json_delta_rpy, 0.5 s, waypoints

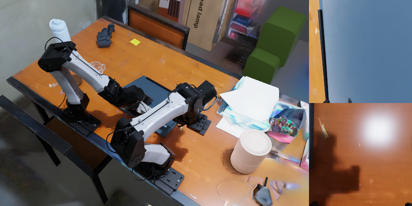R 165 -267 169, 23 -3 -97, 3 -100 4, 86. L 214 -11 69, 69 -25 -68, -69 4 -72, 60. Camera -383 -480 1014, 51 37 -77, 59 -81 0

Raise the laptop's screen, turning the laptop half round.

{"right": {"position": {"x": 0.1, "y": 0.0, "z": 0.1}, "rotation": {"roll": 0.0, "pitch": -0.1, "yaw": 0.0}}, "left": {"position": {"x": 14.5, "y": -15.3, "z": 33.2}, "rotation": {"roll": -3.6, "pitch": -1.2, "yaw": -0.4}, "grip": 0.63}}
